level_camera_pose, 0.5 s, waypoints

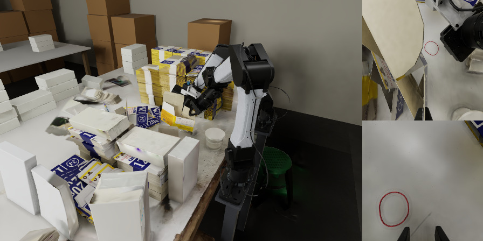R -46 658 1041, -48 87 -6, -12 0 99, 28. L 48 500 902, -52 80 31, 60 8 80, 2. Camera 715, 0 51 86, 100 0 0
R489665510452587494488500599028 L512625476448580531560508580002

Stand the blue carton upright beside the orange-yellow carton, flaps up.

R486669506454587485469500595018 L515650475459590514558514580002
